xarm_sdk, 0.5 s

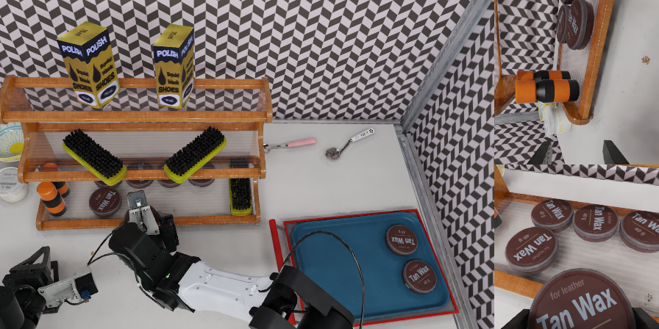R 408 124 78, 82 26 -51, 29 -96 -2, 71. L 331 297 77, 93 -6 -36, -36 -16 -92, 39. Camera 9 -3 895, 55 -11 -83, -6 -99 9
right.set_servo_cartesian([408.5, 123.5, 77.5, -177.8, -59.3, 15.0])
right.set_gripper_position(652)
left.set_servo_cartesian([331.2, 297.4, 76.9, -111.2, -9.5, -89.8])
left.set_gripper_position(358)

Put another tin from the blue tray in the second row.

right.set_servo_cartesian([413.2, 130.0, 66.8, -180.7, -58.9, 16.9])
right.set_gripper_position(607)
left.set_servo_cartesian([331.3, 297.2, 77.0, -111.2, -9.5, -89.8])
left.set_gripper_position(366)
